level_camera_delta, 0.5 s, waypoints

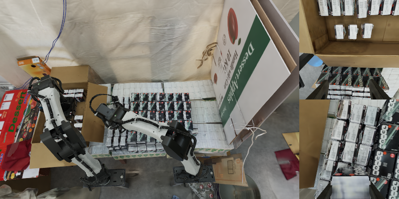R -159 834 355, -11 88 47, 97 1 23, 47. L -397 788 355, 1 100 -2, -5 2 100, 60. Camera 967, 0 87 49, 100 0 0

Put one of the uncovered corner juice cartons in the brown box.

R494511507503502498493 L500500500500500500499
